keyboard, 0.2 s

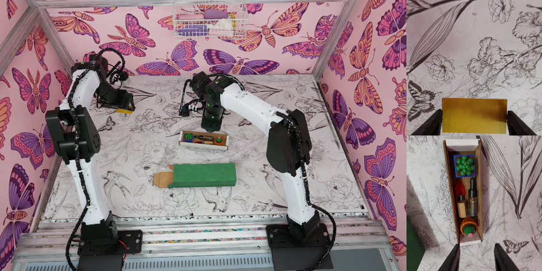R 26 751 532, -7 98 19, 16 -18 97, 36. L -313 766 631, 24 95 20, 95 -18 -27, 71. Camera 877, 0 84 54, 100 0 0

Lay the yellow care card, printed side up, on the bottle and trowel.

R> a1 r7 w2 q1 j8 z5 L> d23 r11 s8 k2 l7 x7
